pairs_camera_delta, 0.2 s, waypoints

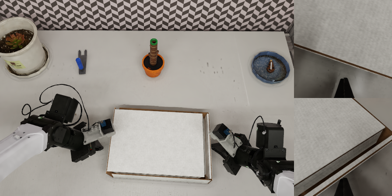R 207 151 826, -58 -8 81, 60 -71 37, 0. L -149 153 836, 53 35 77, 27 79 -55, 0. Camera 851, 0 -46 -89

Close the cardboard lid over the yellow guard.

R: position x=+0 y=+0 z=+0 | L: position x=+18 y=-30 z=-3 rotation rx=+6.6 ry=+0.6 rz=-1.0
